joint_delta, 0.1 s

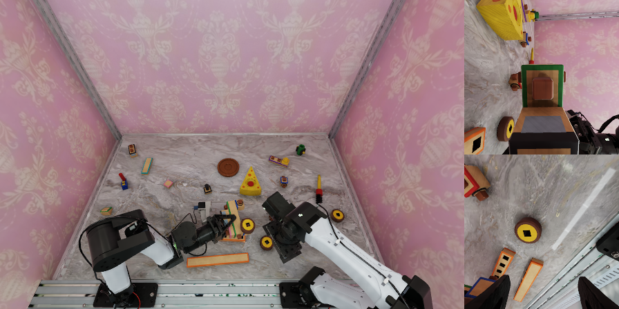R joints 37 60 49 -72 -4 100, 127 -195 115, 5 13 -99, -89 -44 -10, 74. L joints -58 105 21 78 1 -87, 218 -49 107, 51 -86 -10, 2 -10 99, 31. Camera -114 -57 872, 64 1 -77, 0 -100 -1

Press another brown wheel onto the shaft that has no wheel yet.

R499559474586536610501 L500500500500500500490
